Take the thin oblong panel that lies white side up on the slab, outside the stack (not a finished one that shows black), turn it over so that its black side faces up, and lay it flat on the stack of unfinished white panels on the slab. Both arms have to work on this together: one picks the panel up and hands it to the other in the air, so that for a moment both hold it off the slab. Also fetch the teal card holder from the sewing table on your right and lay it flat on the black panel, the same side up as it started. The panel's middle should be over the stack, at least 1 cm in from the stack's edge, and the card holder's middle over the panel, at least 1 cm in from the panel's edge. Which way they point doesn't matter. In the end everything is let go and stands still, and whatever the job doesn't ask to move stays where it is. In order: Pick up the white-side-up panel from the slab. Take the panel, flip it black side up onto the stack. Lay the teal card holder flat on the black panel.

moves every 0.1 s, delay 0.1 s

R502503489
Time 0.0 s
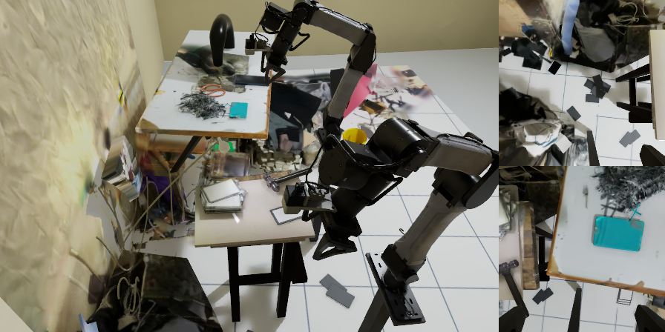C542 R511648534456590494491502600092 L528644357450587495491501600092

R503506478500499498500
R506516460500497495500
R508521451501497494500
R510530445501498492500
R509533443501500492500
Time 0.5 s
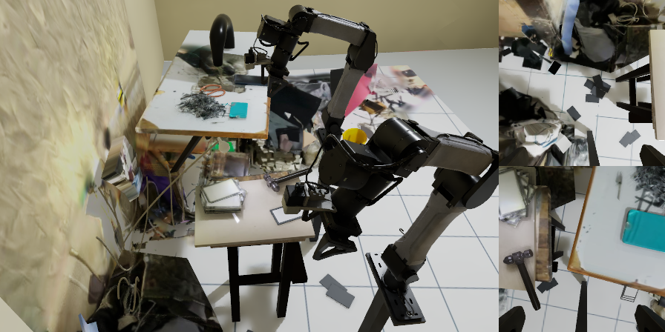C542 R514656516466593489479504598092 L528644357450587495491501600092

R507536443501502492500
R505539442501502492500
R504542441502503492500
R504542440502503493500
R504541438501503494500
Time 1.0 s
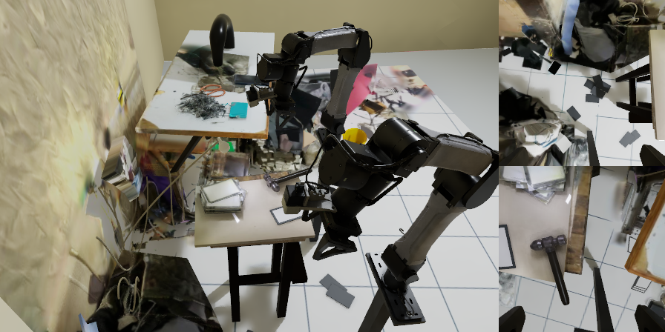C542 R519672490480597489472505596092 L528644357450587495491501600092

R505541438501502494500
R506541437501502495500
R507541437501502495500
R508539435501501495500
R506536433500501496500
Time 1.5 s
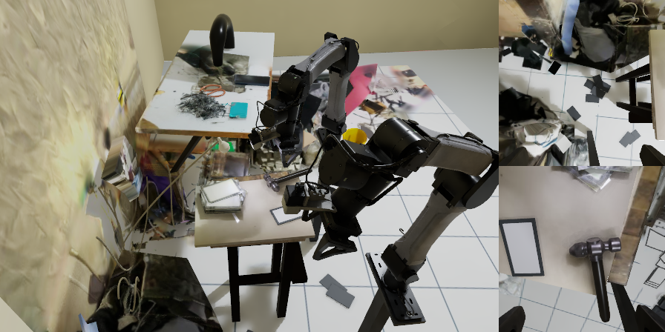C542 R524691465491599492468504595092 L528644357450587495491501600092

R505532435499501497500
R507531440499500496500
R507529453499501496500
R506528463499501496500
R505522478499502497500
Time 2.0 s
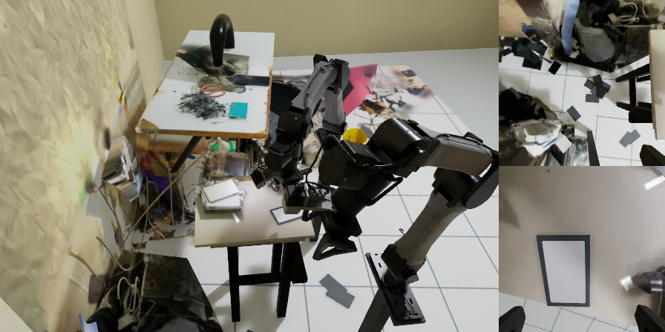C542 R526706444496600493465505594092 L528644357450587495491501600092

R503517485
R502509490
R503506494
R505505497
R506506498
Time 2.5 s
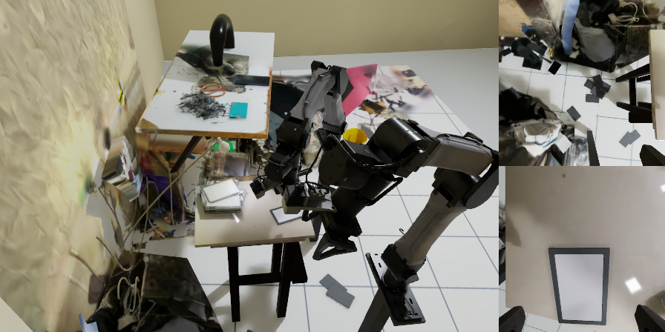C542 R526709440495599490467508594092 L528644357450587495491501600092

R506506499502500498500
R507506500502500497500
R506506500502500497500
R506506501503500497500
R506506501503500497500
R506506501503500498500
R506505500502500498500
R506504500
R506504500502500498500
R506505501502500498500
R506505501503500498500
R506504501503500498500
R507505501503500497500
R506504501502500498500
R505504500502500498500
R506504500502500498500
R506505501503500498500
R506505501503500497500
R506505501503500497500
R506504501502500498500
R505504500
R505504500
R506506500503499498500
R507508500503498498500
R507510499504497497500
R507513499504496497500
R506512499504496498500
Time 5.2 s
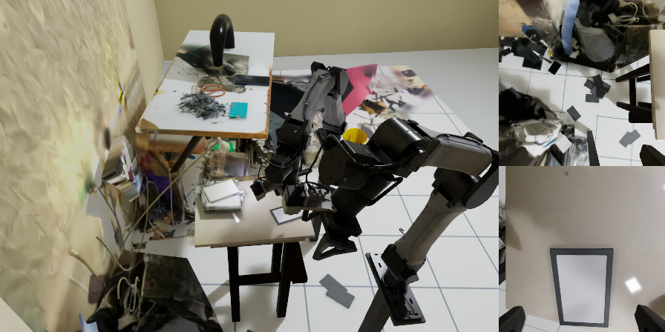C542 R526711440496600491466507594092 L528644357450587495491501600092

R505510497503495498500
R505509497503495499500
R505508497503495499500
R505509497503496498500
R505510498503496498500
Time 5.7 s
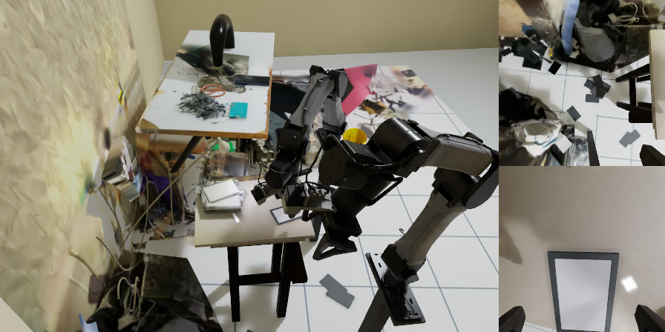C542 R527714439497600492463506593092 L528644357450587495491501600092

R504509498503497498500
R504509498503497498500
R505510498503497498500
R505509497503497498500
R505509497503497498500
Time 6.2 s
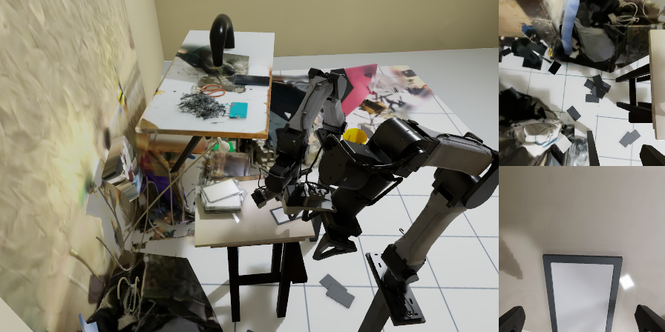C542 R527717439498600494462504592092 L528644357450587495491501600092

R505510498503498498500
R504508497503498498500
R503509497503498498500
R503510498503498498500
R504508498503498498500
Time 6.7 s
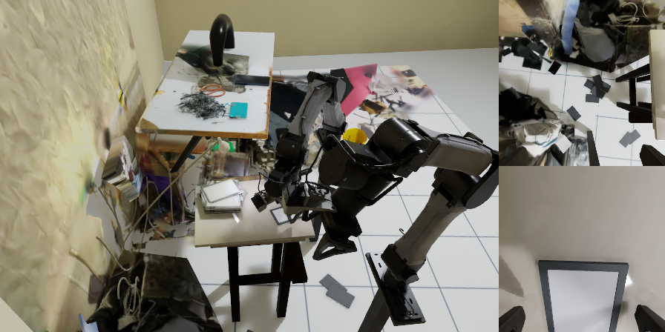C542 R527720439499600496462503592092 L528644357450587495491501600092

R504509498503498498500
R504510498504498498500
R504509498504498498500
R505509500504498498500
R506511502505498497500
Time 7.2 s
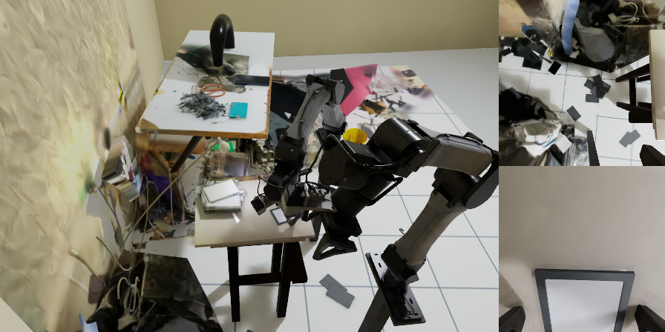C542 R527722439500600497462502592092 L528644357450587495491501600092

R507513504505498497500
R507515505506498496500
R508518506506498496500
R509519507507498496500
R500500500500500500500
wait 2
R501501502
R503510508505500499500
R505519514509500498500
R505518514509500498462
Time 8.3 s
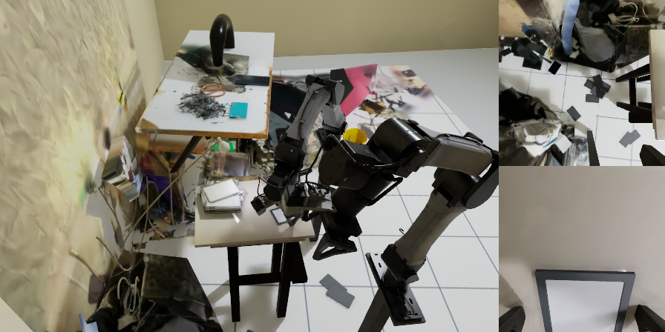C542 R527722439500600498462502592092 L528644357450587495491501600092

R505518513509500498462
R505517511507500497480
R506517510507500497488
R505517510507500497488
R505517510507500497488
R506517510507500497490
R506517510507500497490
R504505503502500498490
R502493497498500499490
R502474497 L501503510503499502500
R502454497497501499490 L501506520506499504500
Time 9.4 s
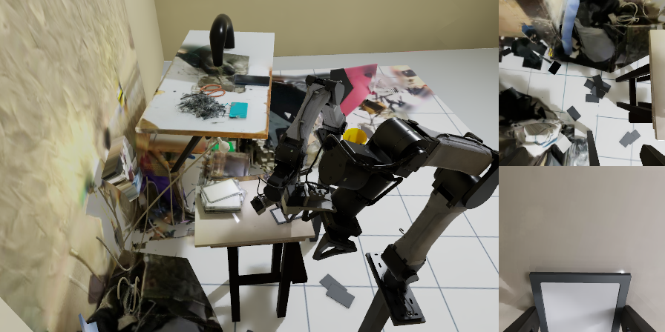C542 R527722439499600499462500592067 L528645357450587495491500600092

R501446497488505498490 L501509530513497508500
R503445500480510498490 L501505535519495514500
R506453503474513496490 L499503540526493517500
R502464500470516496490 L495501544531494518500
R499471493467517496490 L492501547535495517500
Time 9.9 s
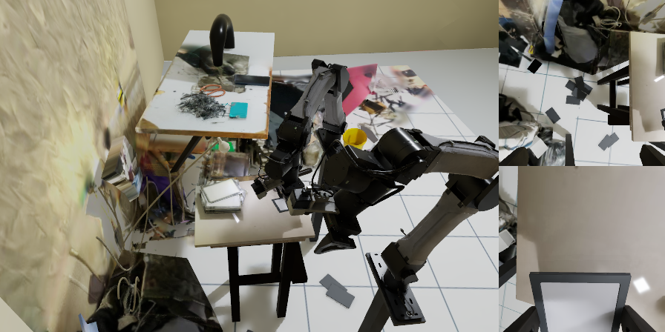C542 R528707440499598478471520593067 L531652369444582509486480597092

R498472487465517496490 L491502547537495516500
R496466482462517497490 L493501548538496514500
R493461480460517498490 L495498548538497514500
R491457479459517498490 L496496547539497513500
R490455479459517498490 L497495546539498512500
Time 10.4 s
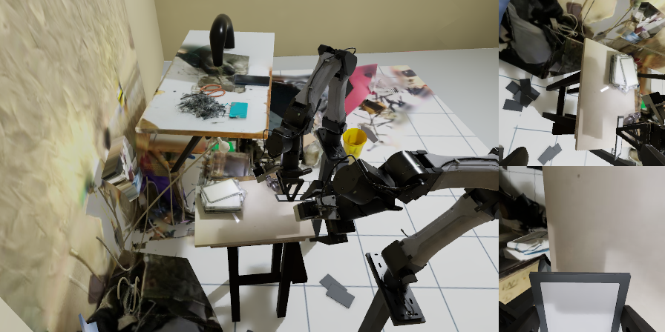C542 R529703441495583445493555583067 L531660385434567535483441579092

R490452479459517498490 L499494544539499511500
R490449481458517499490 L501492542539500511500
R489446482458517499490 L503489540540501511500
R487443483457517499490 L505487538540502510500
R486440484457517500490 L506483536540505510500
